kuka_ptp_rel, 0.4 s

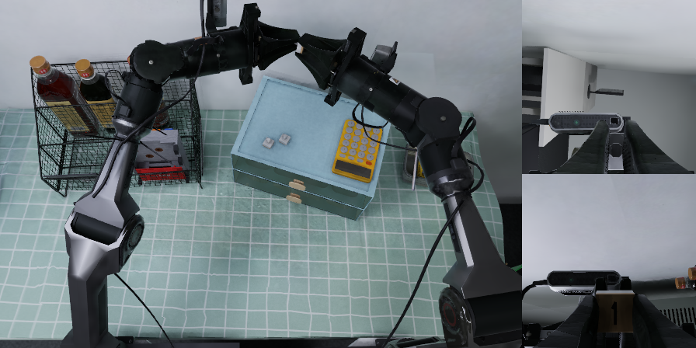R joints 7 92 -91 89 42 7, 443 -77 465, 61 79 2, -7 8 -99, 19. L joints -20 124 -146 -67 58 -37, 457 -51 466, 32 -94 -10, 6 -8 99, 6. Camera -1 1 937, 43 -1 -90, 0 -100 1

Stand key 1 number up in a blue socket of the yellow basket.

R: PTP_REL {A1 0.03, A2 0.04, A3 -0.04, A4 -0.08, A5 0.01, A6 0.04}
R: GRIP(10.7)
L: PTP_REL {A1 0.02, A2 0.34, A3 -0.65, A4 0.18, A5 0.18, A6 -0.42}
L: GRIP(19.9)
